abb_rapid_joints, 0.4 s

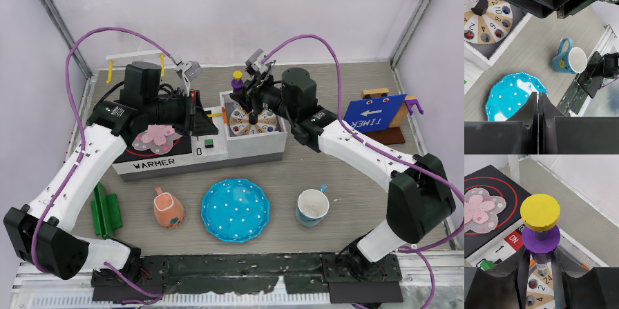R joints 34 88 67 14 -16 -6, 385 7 281, 63 76 -12, 77 -63 6, 20. L joints -24 77 78 -39 38 -12, 268 69 292, 33 -82 -47, -64 -56 53, 0. Camera -193 7 938, 51 2 -86, -1 -100 -3
T_ROB_R: MoveAbsJ [33.6,88.5,66.7,13.6,-15.9,-5.9], vmax, fine, tool0;
T_ROB_R: g_MoveTo 20.0;
T_ROB_L: MoveAbsJ [-23.8,76.5,77.8,-39.0,38.5,-11.8], vmax, fine, tool0;
T_ROB_L: g_MoveTo 0.0;

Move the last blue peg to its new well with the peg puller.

T_ROB_R: MoveAbsJ [34.0,90.7,63.5,13.9,-16.3,-5.2], vmax, fine, tool0;
T_ROB_R: g_MoveTo 0.0;
T_ROB_L: MoveAbsJ [-23.6,75.8,79.5,-32.0,39.2,-12.0], vmax, fine, tool0;
